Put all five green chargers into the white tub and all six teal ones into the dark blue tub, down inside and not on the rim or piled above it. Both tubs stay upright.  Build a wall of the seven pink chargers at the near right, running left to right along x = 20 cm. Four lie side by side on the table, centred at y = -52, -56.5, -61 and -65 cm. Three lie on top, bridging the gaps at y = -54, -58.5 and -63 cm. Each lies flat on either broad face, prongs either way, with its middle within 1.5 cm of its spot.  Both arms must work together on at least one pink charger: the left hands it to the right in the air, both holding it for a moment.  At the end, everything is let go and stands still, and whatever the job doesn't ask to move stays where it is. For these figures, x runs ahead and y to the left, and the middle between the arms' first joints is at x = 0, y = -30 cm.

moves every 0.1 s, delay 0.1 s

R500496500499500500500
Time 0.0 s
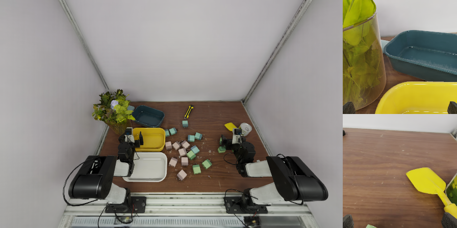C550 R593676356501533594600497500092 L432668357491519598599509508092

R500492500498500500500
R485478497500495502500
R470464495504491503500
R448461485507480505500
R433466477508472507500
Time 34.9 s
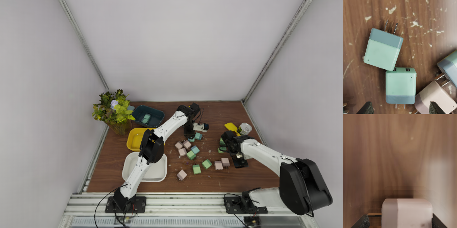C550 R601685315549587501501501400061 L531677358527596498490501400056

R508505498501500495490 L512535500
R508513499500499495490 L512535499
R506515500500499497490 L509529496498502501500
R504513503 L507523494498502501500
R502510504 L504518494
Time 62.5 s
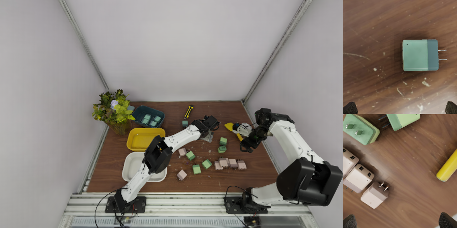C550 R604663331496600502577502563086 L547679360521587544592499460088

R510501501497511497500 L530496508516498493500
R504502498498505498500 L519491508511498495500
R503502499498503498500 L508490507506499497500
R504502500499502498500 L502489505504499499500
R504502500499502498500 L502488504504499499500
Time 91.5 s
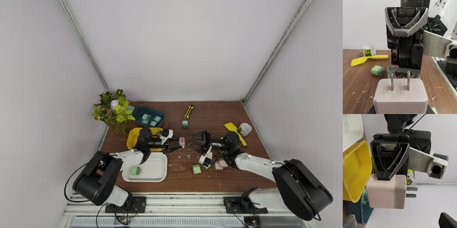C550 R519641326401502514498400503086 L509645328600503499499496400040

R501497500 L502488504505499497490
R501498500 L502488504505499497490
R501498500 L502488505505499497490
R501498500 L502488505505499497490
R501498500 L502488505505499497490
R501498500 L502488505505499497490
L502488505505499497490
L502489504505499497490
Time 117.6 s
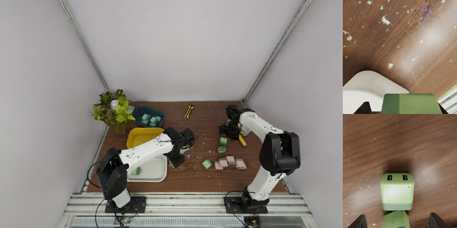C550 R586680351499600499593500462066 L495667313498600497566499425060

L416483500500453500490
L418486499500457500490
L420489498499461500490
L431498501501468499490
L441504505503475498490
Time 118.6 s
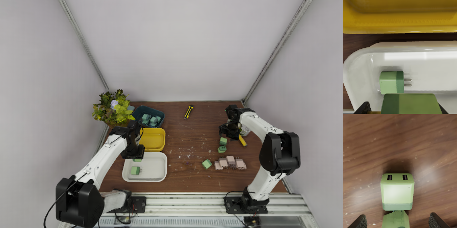C550 R586680351499600499593500462066 L446667316500600498600500498060

L501498500
L501498499
L501498499
L501498499
L501498499
L501498499
L501498499
L501498499
L501498499
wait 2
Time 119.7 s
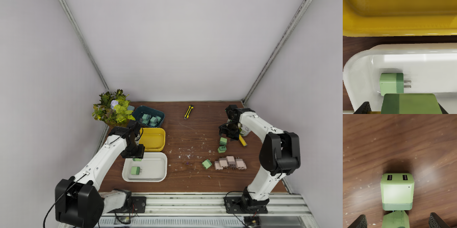C550 R586680351499600499593500462066 L446667317500600500600500498060

hold
hold
L499514503501500500490
L497527508503499500490
L497543507
L498551508503500500490
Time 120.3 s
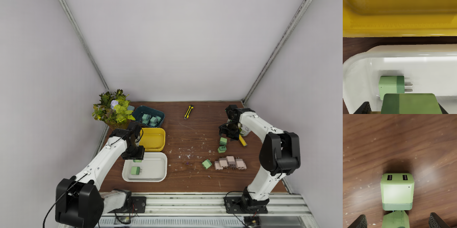C550 R586680351499600499593500462066 L445672316500600499600500499060

L500545506501501501490
L500536505500501501490
L501519508502500500514
L501509507502501500514
L501504506502501500513
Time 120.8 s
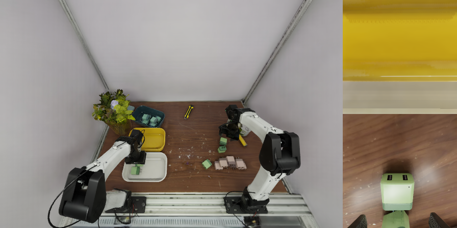C550 R586680351499600499593500462066 L445686316500600498600500499067

L500504503
L500504501
L500504500
L500504500
L500503500
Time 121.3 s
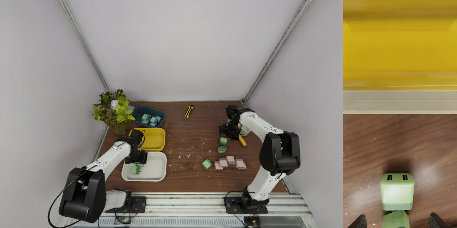C550 R586680351499600499593500462066 L445686316501600500600499499073

L499488495497500501500
L498473491496500501500
L511454493498501501492
L524441496500503501492
L548453497501509501495
L564471495499512502500
L576489496500516502500
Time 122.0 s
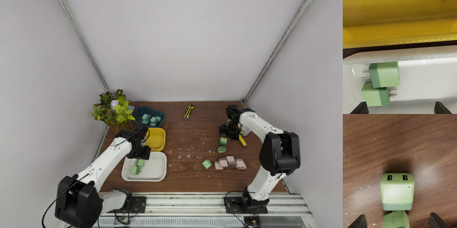C550 R586680351499600499593500462066 L456669317502600504599498489066

L583498502503517501500
L585500504506519500500
L587500505507521499500
L588500505507524498500
L588500505507525498500
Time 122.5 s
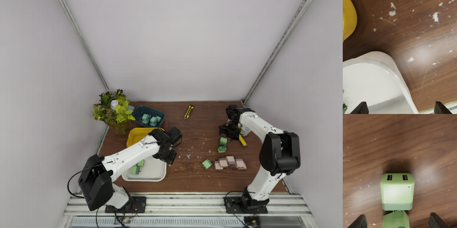C550 R586680351499600499593500462066 L491668315504600504590498457066

L584501502505526499500
L582502499504527500500
L581505497503526501500
L579509495503525501500
L572517496502521501500
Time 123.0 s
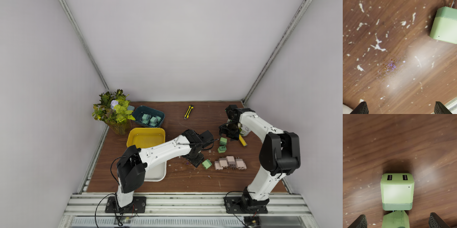C550 R586680351499600499593500462066 L527668314510599506570498429066

L565523497502518501500
L542532499501512501500
L524537500501508502500
L506525499500503502500
L503511500
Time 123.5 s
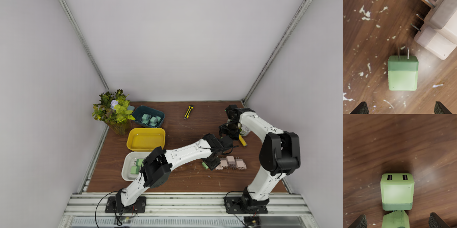C550 R586680351499600499593500462066 L547675314512599506557498418066

L503506500
L502506500
L503505500
L503506500
L502506500
L503505500
L503505500
L502506500
L503506500
L503505500
L502506500
L503505500
L502506500
L508507503503501496500
L514510506506501491500
L514514505509501488500
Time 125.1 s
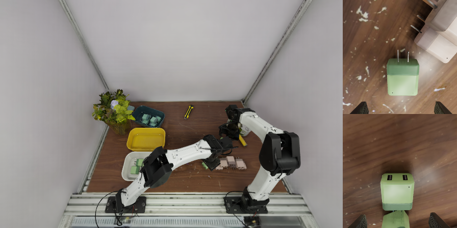C550 R586680351499600499593500462065 L548679314512599506556498417066

L515509505511501485500
L518508506511501485500
L521512508509501487500
L519511508507501492500
L514509507505501496500
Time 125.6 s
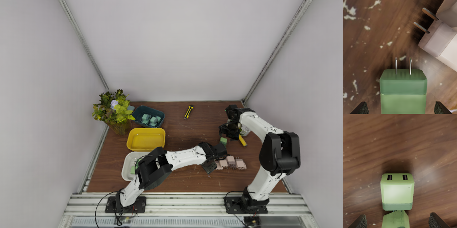C550 R586680351499600499593500462065 L548688314521597512556498417066

L510508505503501498500
L507510503
L506512502
L505514502
L504516502502501501460
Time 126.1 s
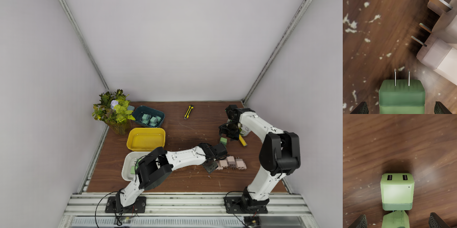C550 R586680351499600499593500462065 L550688315524596514555498417066

L503517501502501502460
L502516501501501502472
L501516501501501502480
L499499500501500503480
L496482499501500503480
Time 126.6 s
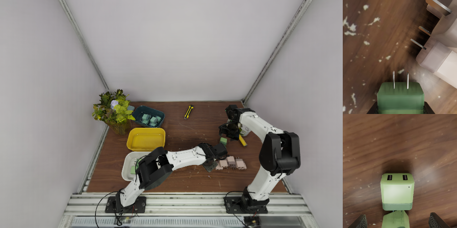C550 R586680351499600499593500462065 L550688315525596514555498417040

L475469497500494504490
L457457497501489503490
L436453495501481501490
L424456495502476500490
L416468496502471501490
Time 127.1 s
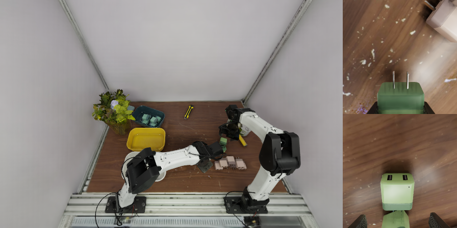C550 R586680351499600499593500462065 L536677311520597514562499422040

L413479496502469502490
L412484494502467503490
L412485493502466503490
L412483493502466502490
L411484492502466503490
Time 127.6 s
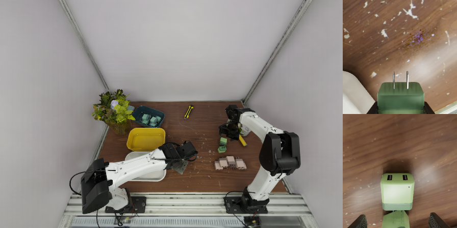C550 R586680351499600499593500462065 L505668307513597520584500446040

L411486491502468503490
L411488489501471504490
L419496489500476504490
L427503489500481503490
L451513494500487502490
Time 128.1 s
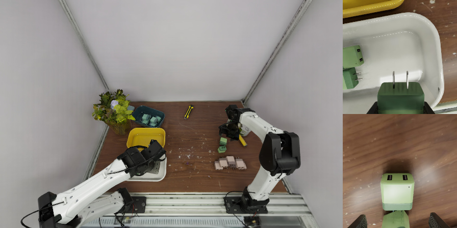C550 R586680351499600499593500462065 L468661303506596526599498485040

L472518499501492501490
L491514501
L501507502499500500490
L504501504
L504500504
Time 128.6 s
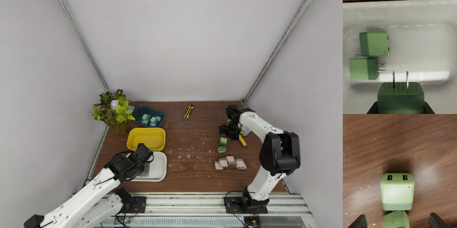C550 R586680351499600499593500462065 L457666301502596527600499496040

L503498505
L503498505
L503498505
L503497505
L503497505
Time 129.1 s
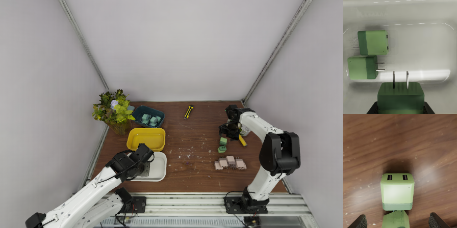C550 R586680351499600499593500462065 L457666301502597525600499496040

L503497505
L503497505
L503498505
L502497505
L502497504
L502497503
L502497503
L502497503
L502497503
L502497503
L502497503
L501497503
L501497503
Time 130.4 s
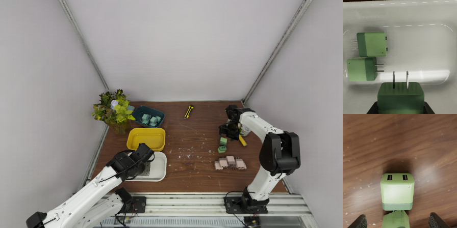C550 R586680351499600499593500462065 L458666301502597525600499496040

L500498502
hold
hold
R500512503 L502510507504501499490
R500525506502499500500 L504520514508501498490
R499534505 L502541512506500499490
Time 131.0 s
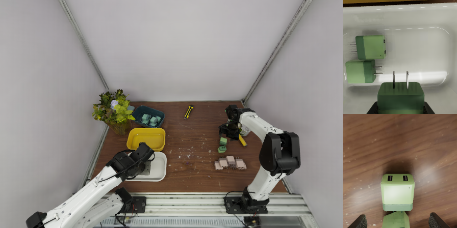C550 R586681351499600500593501462065 L459667303504596527600497495040

R499538504500498500500 L499555508504500501490
R499530505 L497551503501499502490
R499523505 L496542501500500502490
R499516503499499500500 L498523504502499501515
R499513501 L499512504503500500515
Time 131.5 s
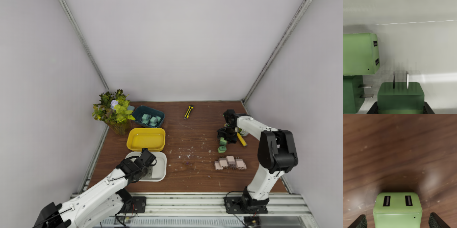C550 R586690351499600501593501462065 L458684303502596526600499495040

R499513499498499500460 L499505503502500500513
R499512499498499500460 L497505500
R499512498498499500472 L492494494498500503500
R500511498498499500479 L488483489496500505500
R500494494496499500479 L482466487495499504500
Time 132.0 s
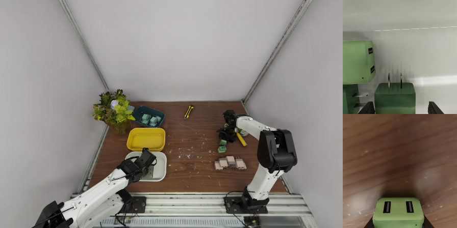C550 R586691352499600501593501462041 L459684304503596528600498495053

R500477490495498500479 L477454487495498503500
R492456489496493500490 L463459485491492504500
R484437489499487500490 L453469482487489505500
R464434487504478501490 L449485479483486505500
R449439482505472501490 L453492479481487504500
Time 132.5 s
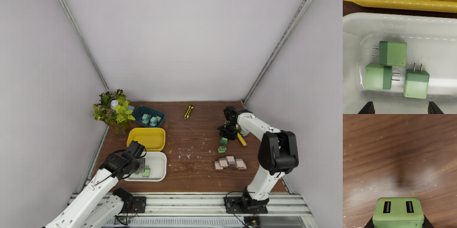C550 R583680351499600500595501469041 L448666305499596528600498509053

R436460475504467501490 L459495481482489501500
R430477475504465501490 L463495484484489498500
R426487477506462501490 L465495486487489495500
R424490482509461502490 L467494487489490493500
R423494483509459502490 L467493489490490492500
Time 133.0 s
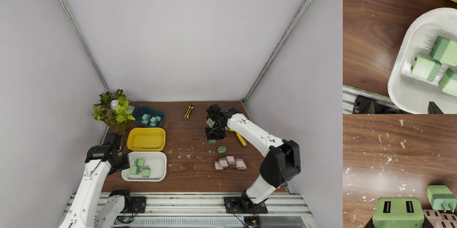C550 R554667342496600506599503514041 L428663302494599509594503535053

R422497484509458503490 L467492490492490491500
R421496484509457503490 L468493491493491491500
R419496485509457503490 L469493492495492490500
R418497484509457504490 L476495493497495492500
R418497482508457504490 L482496494498496493500
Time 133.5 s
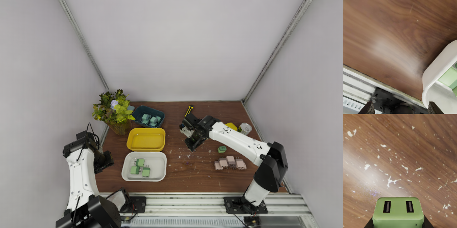C550 R522665331488599511576502565041 L410660300499600501584500554053

R420497479507458503490 L492499495499499497500
R421498476506459503490 L496500496499501499500
R424500473504461502490 L501502497
R428502471503463501490 L502502497
R436503475502469501490 L503502496
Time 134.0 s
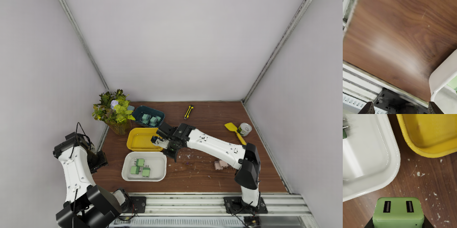C550 R490664321478597510532497595041 L406659299501600501583499556053

R443505478502475501490 L503502497
R459508485501482500490 L503502497
R469510490501487500490 L503502497
R488509497501494498490 L503502497
R498507503502498497490 L503502497
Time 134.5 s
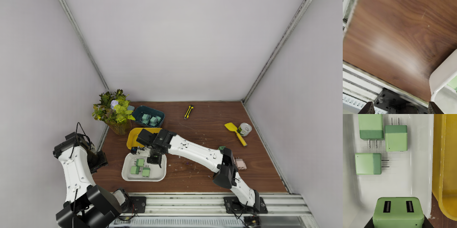C550 R470664314473596507506494600041 L406659299501600501583499556053

R502505504 L503502496
R500504505 L503502497
R499503505 L503502497
R498503504 L503502497
R497503504 L503502498
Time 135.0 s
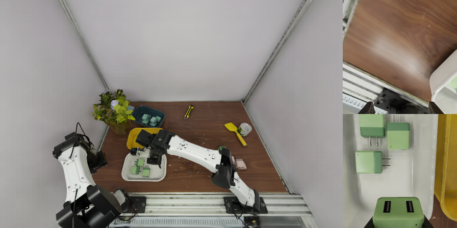C550 R470665314475597507505494600041 L405659299501600501583499556053

R497503504 L503502498
R497503504 L502502498
R497503504 L502502498
R497503504 L502502498
R497503504 L503502498
R497503504 L503501498
R497503504 L502502498
R497503504 L502502498
R490511507502500504490 L502502498
R483520510503500507490 L502502498
R484541509503500506490 L502502498
R486549508503500506490 L502502498
R490543506502499505490 L502502498
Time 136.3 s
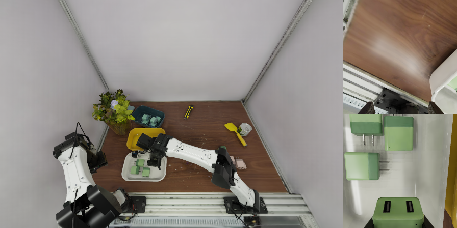C550 R470676314477597507505494600041 L406659299501600501583499556053

R492532506502500505490 L502501498
R489512507503500507514 L502500498
R490504506502500506514
R491497505502500505512
R493495505502500504500
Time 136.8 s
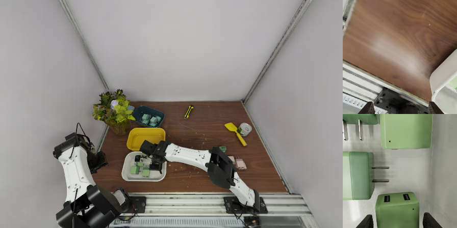C550 R470688314476597508505493600053 L406660299501600500583499556053

R495496503501500503500
R497497504
R497497503
R497497503
R502483501500500500500
R508469499499500498500
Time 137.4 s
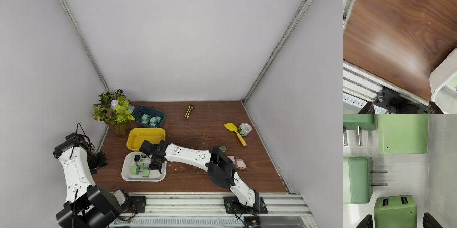C550 R469688314475596508505493600053 L406660298502600500583499556053

R513447501499500499515
R517431503500501500515
R542438508499510499508
R565449514498519497500
R583470520497528496500
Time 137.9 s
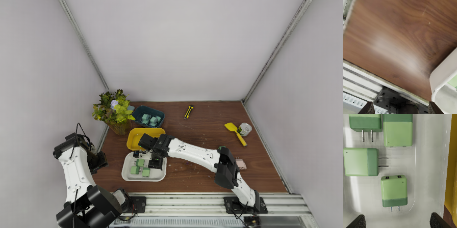C550 R474671315476597508507494600068 L406659298501600500583499556053

R585485525497533497500
R585498523497536496500
R582502521496538497500
R583502517495540496500
R586501514494541495500
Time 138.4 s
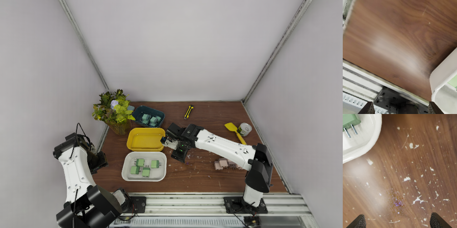C550 R510667322487599509547498588068 L406659298501600500583499556053

R587501512494542495500
R588502510493542494500
R586502509492540495500
R585503508492538496500
R583505508492535497500
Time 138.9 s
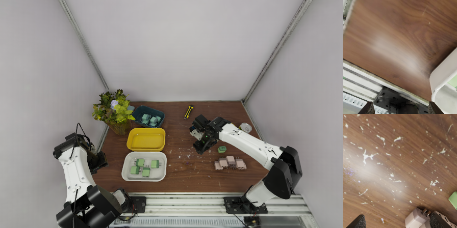C550 R544667329497600505585500552068 L406659298501600500583499556053

R581506507493532498500
R571512510495526499500
R562518513497520500500
R538524508498511500500
R520528504498505500500
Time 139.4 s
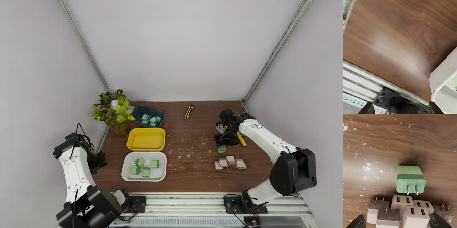C550 R576671335501600499599499513068 L406659298501600500583499556053

R504520502498501501500
R498509504500499502500
R497502505
R497501503
R498501501
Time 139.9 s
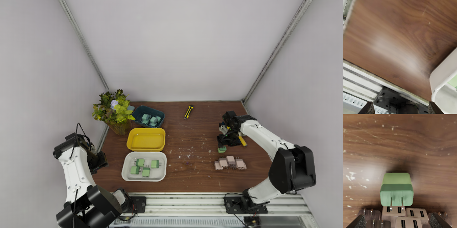C550 R579676336501600499600499510068 L406659298501600500583499556053

hold
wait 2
R498513503501500501500
R498526506
R498535504
R499538502500499501500
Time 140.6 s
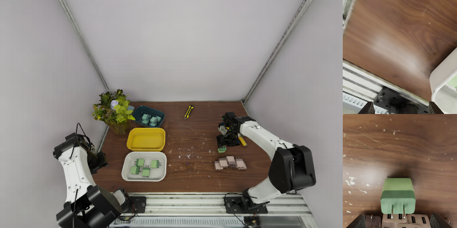C550 R579680336500600500599500510068 L406659298501600500583499556053

R499530502
R499522502500500501500
R499514503
R499512500
R500509498499500500460
